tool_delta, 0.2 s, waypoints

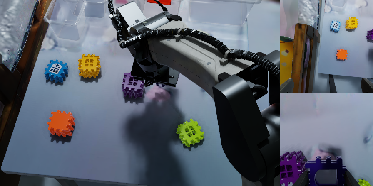R 36 646 413, 17 93 32, 96 -8 -28, 48. L -294 417 303, 0 89 45, 100 0 0, 94. Camera 733, -2 87 49, 100 2 0

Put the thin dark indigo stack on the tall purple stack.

R504446476522510471457
